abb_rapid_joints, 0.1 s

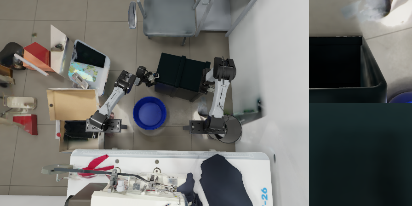R joints 156 202 124 23 39 40, -404 -7 352, -14 76 -63, 98 21 3, 71. L joints 173 162 67 3 11 98, -297 379 437, 6 19 -98, 97 -25 1, 0. Camera 18 -6 1705, -16 0 -99, -2 100 0
T_ROB_R: MoveAbsJ [155.6,201.9,124.4,22.7,39.2,39.9], vmax, fine, tool0;
T_ROB_R: g_MoveTo 70.8;
T_ROB_L: MoveAbsJ [173.1,162.0,67.5,2.6,10.9,97.9], vmax, fine, tool0;
T_ROB_L: g_MoveTo 0.0;

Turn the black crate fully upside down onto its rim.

T_ROB_R: MoveAbsJ [154.6,199.9,124.6,25.3,43.0,40.1], vmax, fine, tool0;
T_ROB_R: g_MoveTo 69.7;
T_ROB_L: MoveAbsJ [172.6,163.4,68.4,3.5,11.2,97.9], vmax, fine, tool0;
T_ROB_L: g_MoveTo 0.5;
